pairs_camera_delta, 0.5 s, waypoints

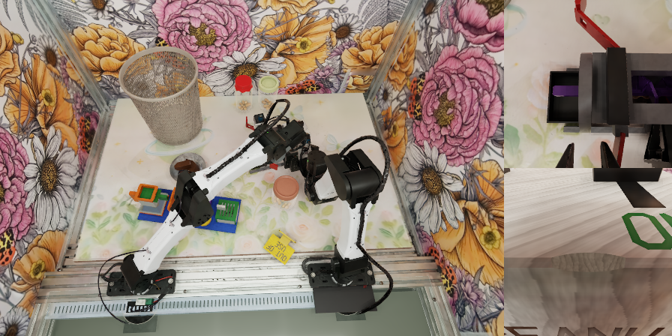R 164 -75 1077, -27 -64 72, 96 -23 16, 85. L 32 -59 960, -17 -9 98, 96 -23 14, 23. Camera 937, 0 -51 -86

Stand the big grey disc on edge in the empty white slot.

R: rotation rx=-0.1 ry=+0.1 rz=+0.1 grip=-10 | L: position x=-5 y=-1 z=+21 rotation rx=-0.6 ry=+0.0 rz=+0.0 grip=-1
